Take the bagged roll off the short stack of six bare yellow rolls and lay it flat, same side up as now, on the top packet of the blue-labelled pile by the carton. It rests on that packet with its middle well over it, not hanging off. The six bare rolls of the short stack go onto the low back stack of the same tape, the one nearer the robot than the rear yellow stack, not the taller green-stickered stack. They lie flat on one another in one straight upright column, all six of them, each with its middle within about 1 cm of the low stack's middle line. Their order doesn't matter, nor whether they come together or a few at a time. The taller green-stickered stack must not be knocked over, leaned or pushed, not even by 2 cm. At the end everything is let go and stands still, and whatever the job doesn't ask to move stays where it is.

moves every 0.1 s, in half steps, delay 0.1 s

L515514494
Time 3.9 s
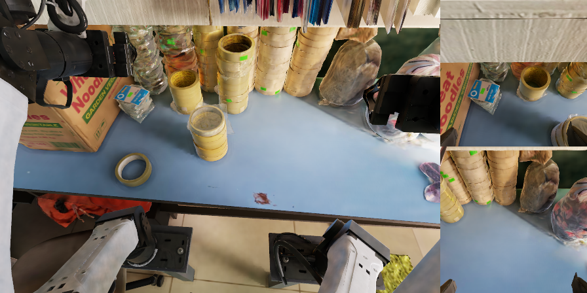C556 R568558316507557582600498493092 L449555344506550586600501492092

L529528486
L543550484
L544554483502496499500
L538554485502494499500
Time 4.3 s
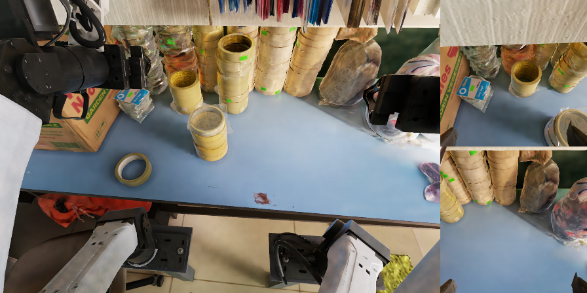C556 R568558316507557582600498493092 L456560342511550586599501487092

L534558485502490499500
L534562485502490499500
L533560484500488500500
L529560482502488499500
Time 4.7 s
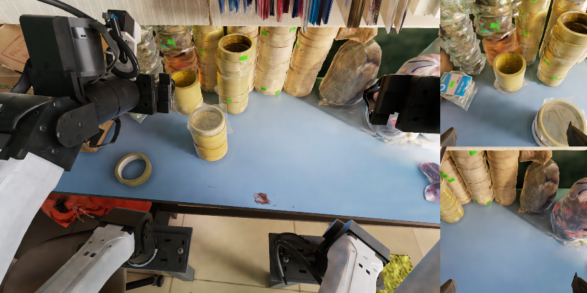C556 R568558316507557582600498493092 L467571337514549586599501483092

L528560480502488499500
L524558478503488498500
L525556477504486499500
L526556474506486498500
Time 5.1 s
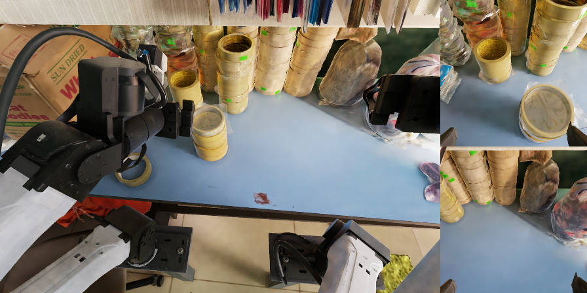C556 R568558316507557582600498493092 L474581333517549585598501481092

L521554475506486498500
L513546481506484498500
L509536489508484497500
L507528493506484495500
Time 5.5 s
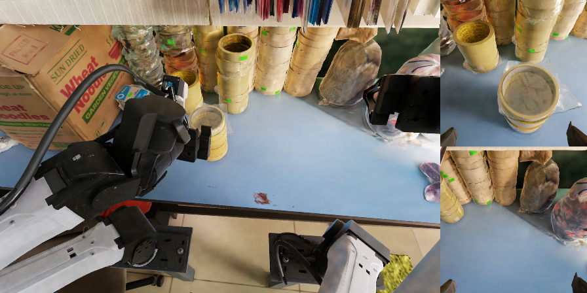C556 R568558316507557582600498493092 L481590328518549585598501479092

L504526495506486498500
L503524498504488499500
L498518501503490500500
L498514504503490500500
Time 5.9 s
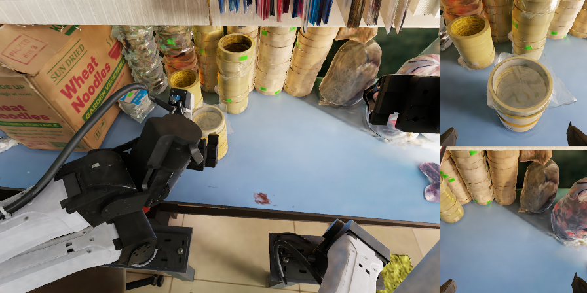C556 R568558316507557582600498493092 L484594326517547587598500481092

L500514507503492500500
L504518509
L504520509
L503520508
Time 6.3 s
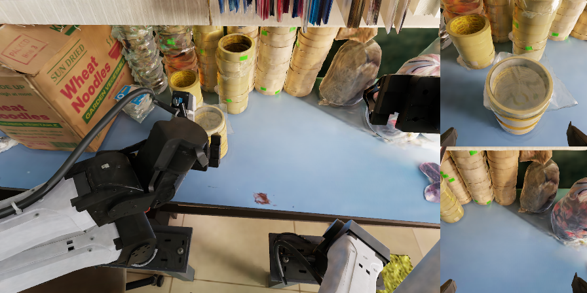C556 R568558316507557582600498493092 L485596327515546587599499483092

L502518506
L498514504
L497510502
L497506502
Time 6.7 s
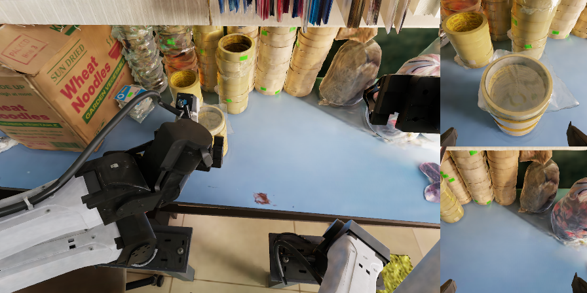C556 R568558316507557582600498493092 L486598328515546587599499483092

L497504502
L497506502
L497504502
L496506501
hold
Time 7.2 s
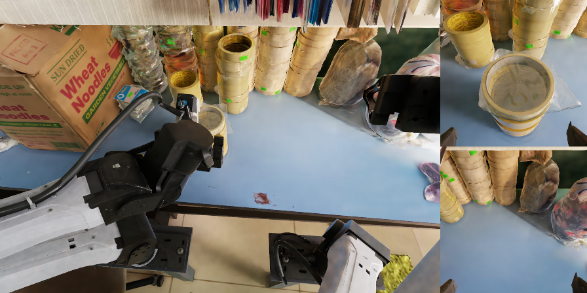C556 R568558316507557582600498493092 L485598328514546588599500484092

hold
hold
hold
hold
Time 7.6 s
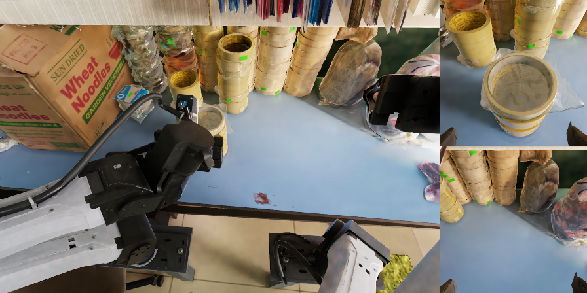C556 R568558316507557582600498493092 L485598328513546588599500485092

L507506520498502501500
L513512535
L510518530495506504500
L510524525493510507500
L515516524495510504500
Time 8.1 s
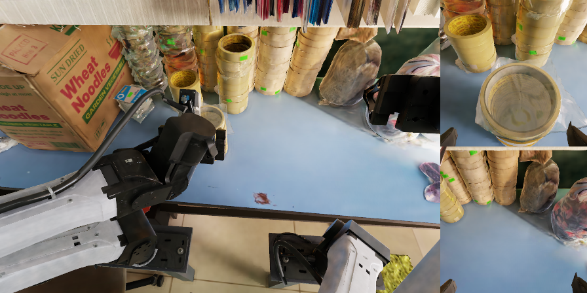C556 R568558316507557582600498493092 L486599333512545589599498488092

L513514518496510505500
L511510515496510505500
L509504516498508504500
L508502511497508502500
